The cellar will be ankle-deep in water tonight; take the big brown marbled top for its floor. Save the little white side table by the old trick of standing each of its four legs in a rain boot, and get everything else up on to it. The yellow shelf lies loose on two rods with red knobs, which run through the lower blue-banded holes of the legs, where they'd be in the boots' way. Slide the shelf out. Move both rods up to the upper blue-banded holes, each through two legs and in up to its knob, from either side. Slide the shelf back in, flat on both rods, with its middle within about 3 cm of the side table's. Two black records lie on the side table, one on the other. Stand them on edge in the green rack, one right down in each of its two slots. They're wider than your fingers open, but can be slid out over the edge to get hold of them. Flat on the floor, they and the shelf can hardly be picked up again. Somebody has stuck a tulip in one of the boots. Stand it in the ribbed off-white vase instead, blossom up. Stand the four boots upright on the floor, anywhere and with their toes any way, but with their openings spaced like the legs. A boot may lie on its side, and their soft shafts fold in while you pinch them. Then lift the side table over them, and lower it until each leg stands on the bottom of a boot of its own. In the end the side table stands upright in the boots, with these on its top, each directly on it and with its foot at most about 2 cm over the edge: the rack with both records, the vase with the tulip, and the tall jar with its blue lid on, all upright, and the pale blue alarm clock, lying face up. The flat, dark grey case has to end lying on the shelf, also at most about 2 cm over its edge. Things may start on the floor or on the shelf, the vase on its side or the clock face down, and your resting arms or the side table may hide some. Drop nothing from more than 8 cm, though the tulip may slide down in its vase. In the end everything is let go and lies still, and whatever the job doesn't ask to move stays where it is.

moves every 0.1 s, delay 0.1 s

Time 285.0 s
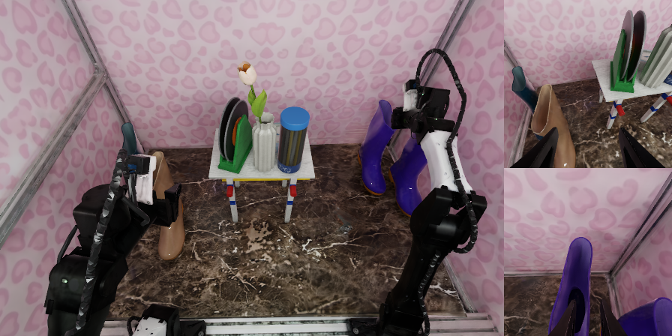C550 R624651433508549587600492495024 L451622340518534592598500480063

R503503502
R502501501
R501498501
R500498500
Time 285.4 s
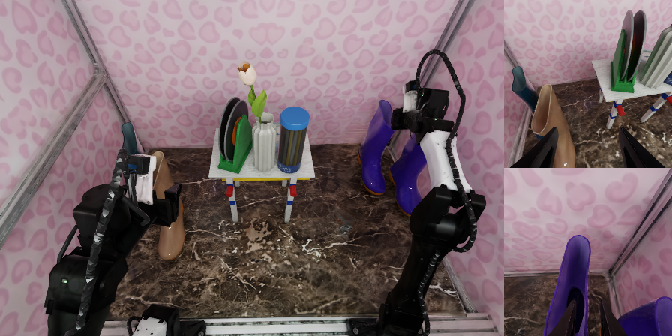C550 R625652433509550586600492494024 L451622340518534592598500480063

R499498500
hold
hold
R500506497497503501500
R499514494494506501500
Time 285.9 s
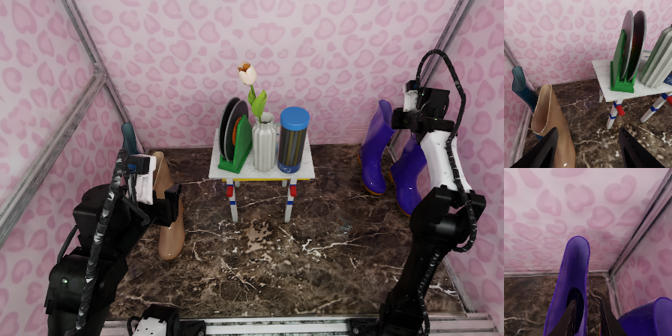C550 R625652434509550586600492494024 L451622340518534592598500480063

R498521495490504502500
R497527497488502502500
R497527503489500502500
R496526506490500502500
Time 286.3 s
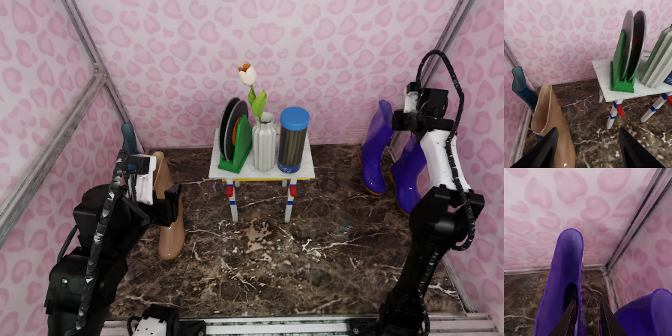C550 R627655433513555583599492490024 L451622340518534592598500480063

R495519503492499501500
R494511500495499501500
R493508497496499500475
R493508497496499500475
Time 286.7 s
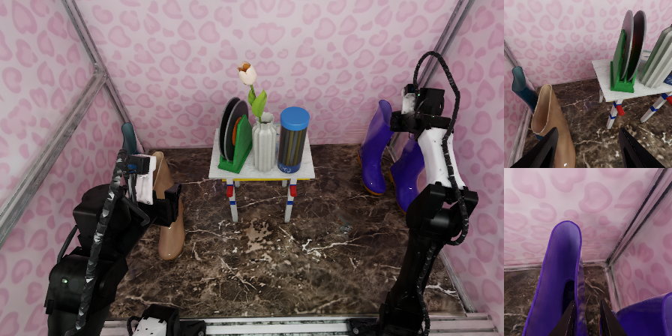C550 R628659435512558580599493490016 L451622340518534592598500480063

R494508497496499500492
R495508497496499500500
R495508497496499500500
R496508497496499500500
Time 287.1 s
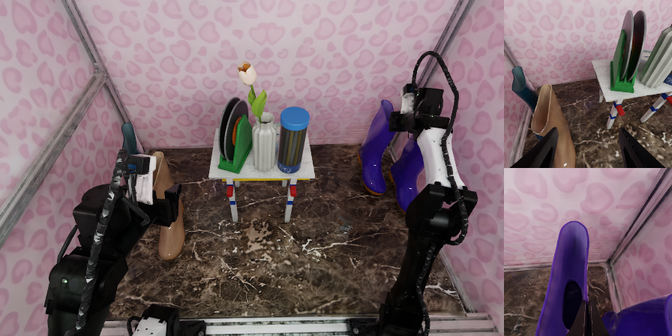C550 R627659435512558580599493490003 L451622340518534592598500480063

R497507497496499501497
R498507497497500501497
R498507497497500501497
R499507497
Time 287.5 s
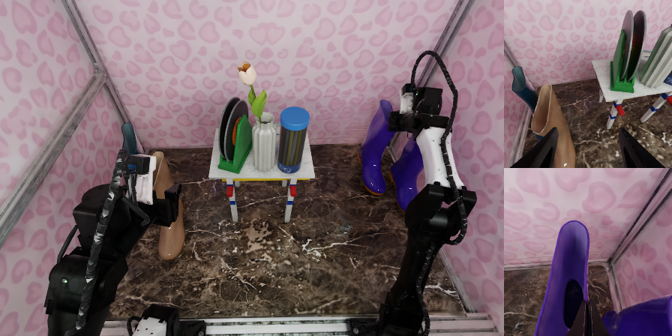C550 R626659435512559580599493490003 L451622340518534592598500480063

R499507497
R499507497
R499506497
R499505498
R499505498
R499505498
R499505498
R500505498
R500505498
R500505498
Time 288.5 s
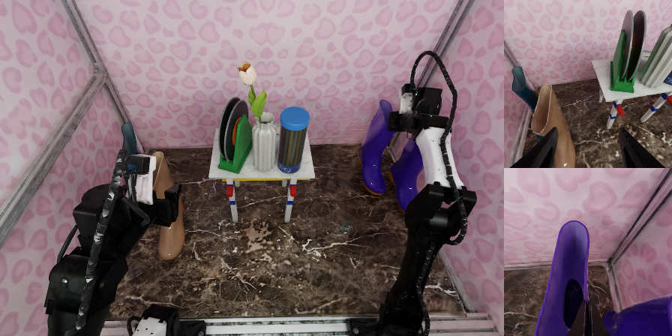C550 R626659435512559580599492490003 L451622340518534592598500480063

R500505499
R501505499
R501504499
R500504499
R500504499
R500504499
R500504499
R499496497
R498488495
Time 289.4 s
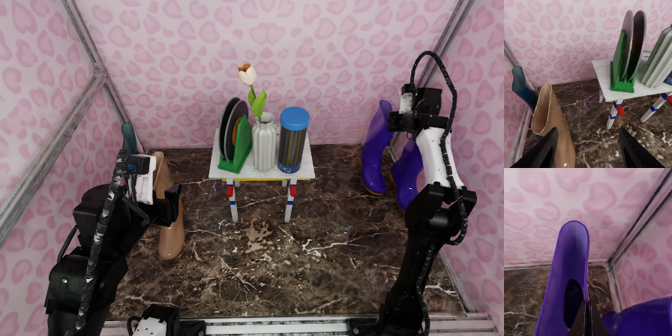C550 R626659435512559580599492491003 L451622340518534592598500480063

R498479495500500500497
R499470495502500500497
R501461499506500499497
R502452503511500498497
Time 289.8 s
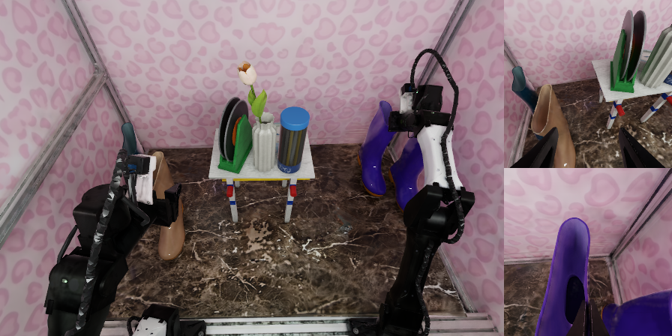C550 R625659433511564576599493491003 L451622340518534592598500480063

R501453505512500498497
R501454507514500497497
R502454508515500497497
R502453509516500497497
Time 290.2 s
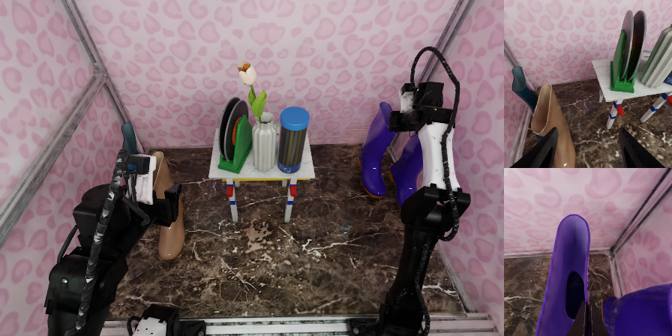C550 R625659432510568573599494492003 L451622340518534592598500480063

R502453509516500497497
R502453510516500497497
R502454511517500496497
R503455514518500496497
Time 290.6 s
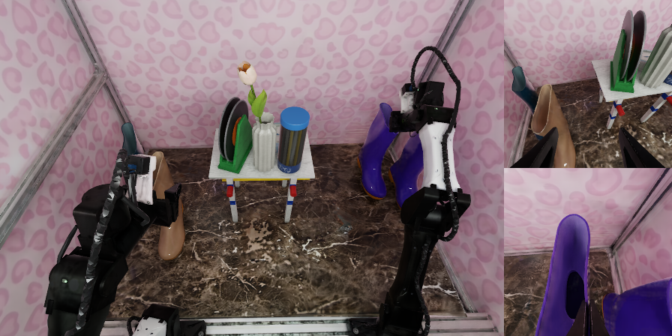C550 R625659430510569572599494492003 L451622340518534592598500480063

R503456516518500496497
R504457516518500496497
R504457516518500496497
R504458515518500496497
R503459515517500496497
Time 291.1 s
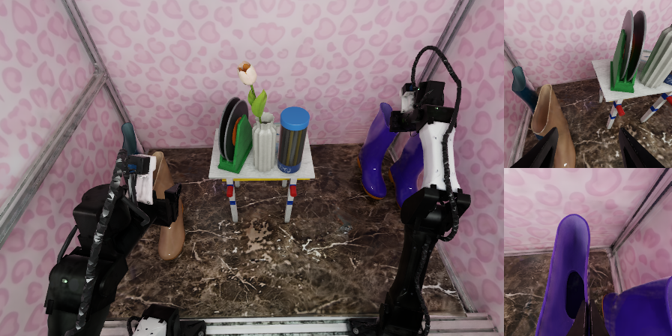C550 R625658430510568572599494491003 L451622340518534592598500480063

R502463513515500496497
R502468510513500497497
R502474508510500498497
R502480506508500498497
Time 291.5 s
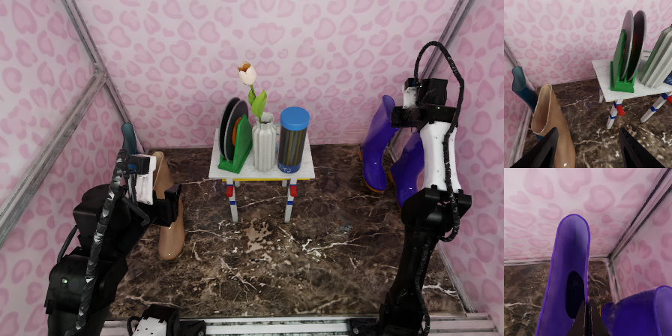C550 R625653432511562577599493491003 L451622340518534592598500480063

R501487505506500499497
R501494504504500499497
R501500503
R500506502
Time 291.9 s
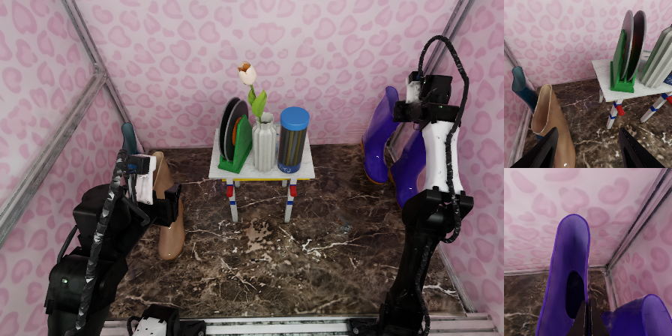C550 R626647434512556582599492490003 L451622340518534592598500480063

R500509501
R500509501
R500506500
hold
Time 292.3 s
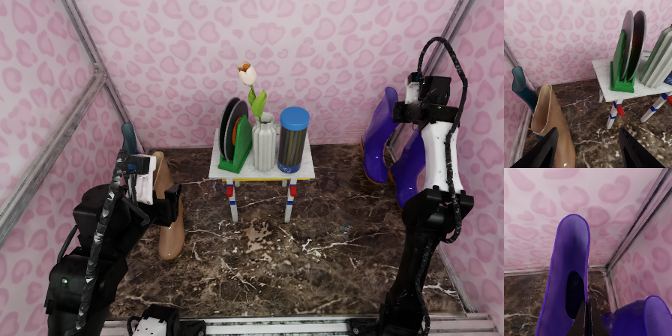C550 R626648434512556582599492490003 L451622340518534592598500480063

hold
R491497488499493499497
R482493476500487498497
R472491456498481498497
R465484444499477497497
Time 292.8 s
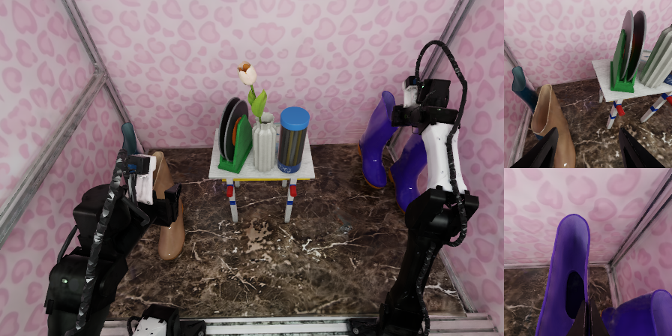C550 R622650430507560580600493496003 L451622340518534592598500480063

R466479440501476497497
R467481441501475497497
R468489443499475497497
R467498442496475497497
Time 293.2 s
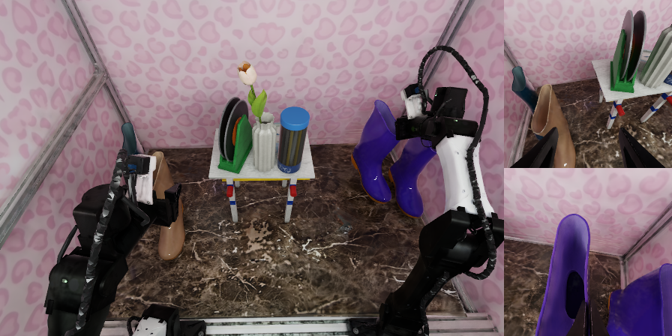C550 R612642410492559580598491517003 L451622340518534592598500480063

R465507439492475498497
R464512435489475499497
R463513434489474500497
R462512433489474501497
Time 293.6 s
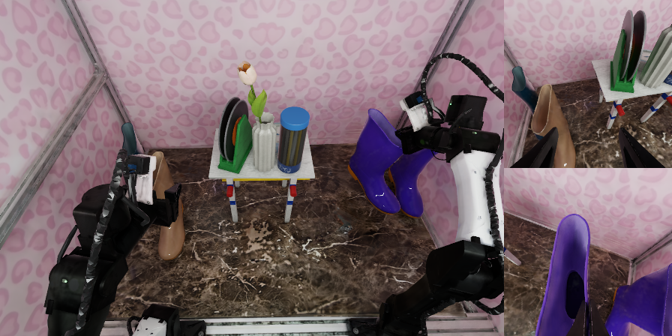C550 R604637392478559578592486536003 L451622340518534592598500480063

R460513433489473501497
R458514434489473502497
R456517435489472503497
R455519435488472504497
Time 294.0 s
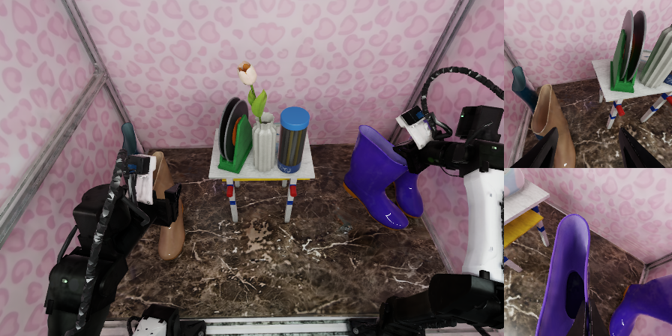C550 R594633373466561571582482555003 L451622340518534592598500480063

R453522437488471504497
R451523439488471504497
R448525441488470505497
R445524442488470506497
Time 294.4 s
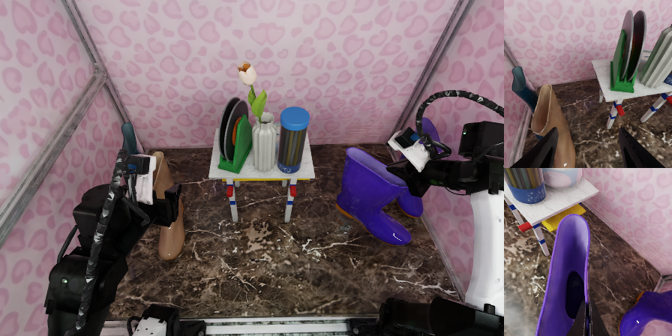C550 R584634356454563562567480571003 L451622340518534592598500480063

R444525445488470507497
R444526447487471507497
R444527449487472507497
R444527451486473507497
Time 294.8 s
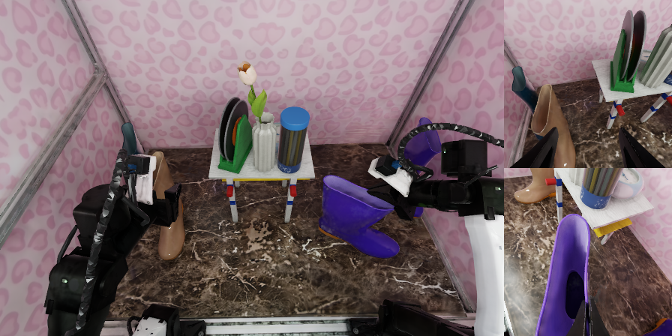C550 R568637340440564548546479586003 L451622340518534592598500480063

R445526452487474506497
R446525454487475505497
R449524457488476504497
R452524459488478502497
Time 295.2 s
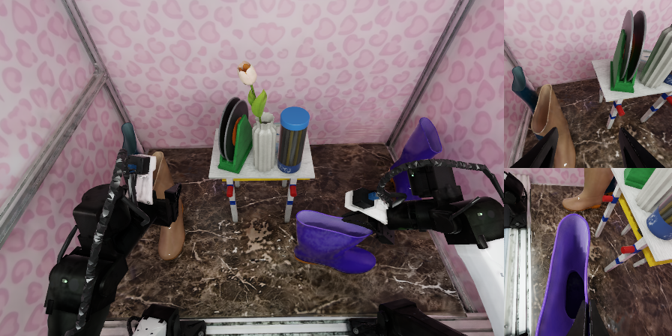C550 R551642324426562526519481596003 L451622340518534592598500480063

R467530470487484500497
R479536478487489497497
R491531490488495496497
R495523495490497496497
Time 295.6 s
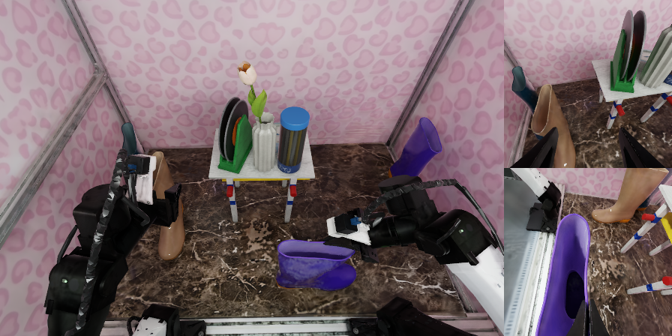C550 R541648314421561510501485599003 L451622340518534592598500480063

R496515497491498497497
R496513497492497497497
R497514495491497496497
R497516494490497496497
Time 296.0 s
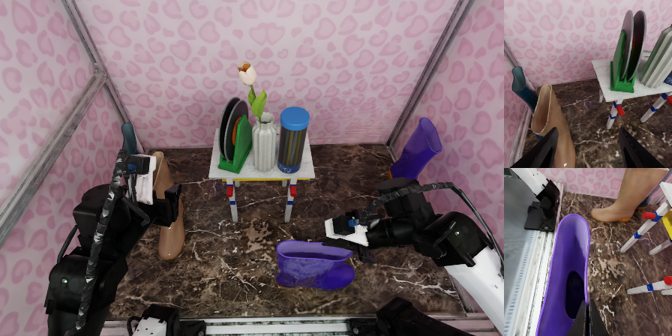C550 R540649315421560511502484599003 L451622340518534592598500480063

R498515494490497496497
R499513494491498496497
R500507493493498498497
R501503494496498499497
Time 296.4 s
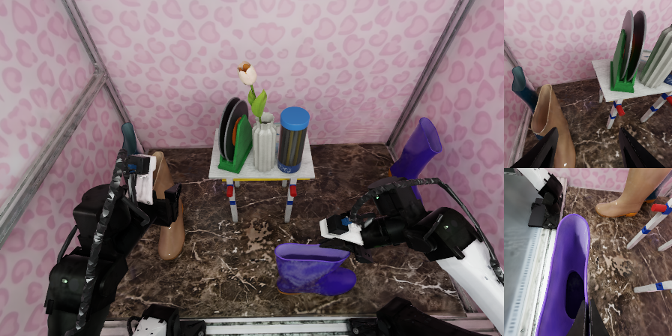C550 R540652314423564507500490599003 L451622340518534592598500480063

R500500495
R500499497
R499498499
R499498500
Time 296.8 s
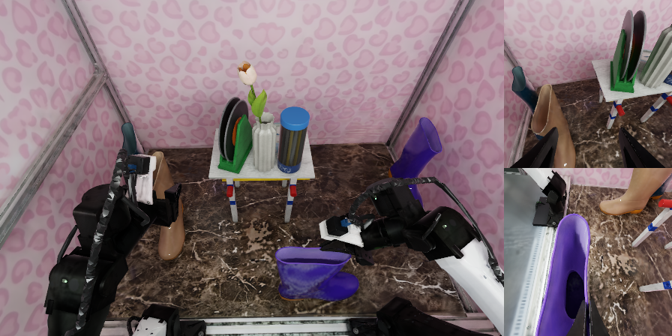C550 R540653313424564504499493600003 L451622340518534592598500480063

hold
R500498500
R500498500
R500498500
